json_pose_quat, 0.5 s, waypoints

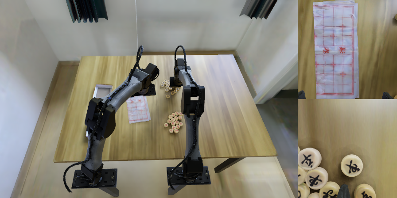R 570 -234 14, 33 -1 -94, -1 -100 1, 0. L 410 -6 156, 39 4 -92, 10 -99 0, 92. Camera -157 -13 932, 56 -3 -83, -3 -100 2
{"right": {"position": [0.570, -0.234, 0.014], "rotation": [0.004, 0.986, -0.006, 0.167], "gripper": 0.000}, "left": {"position": [0.410, -0.006, 0.156], "rotation": [0.013, -0.979, -0.050, -0.198], "gripper": 0.092}}

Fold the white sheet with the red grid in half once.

{"right": {"position": [0.569, -0.232, 0.025], "rotation": [0.000, 0.986, -0.007, 0.166]}, "left": {"position": [0.410, -0.005, 0.155], "rotation": [0.014, -0.978, -0.053, -0.199], "gripper": 0.093}}
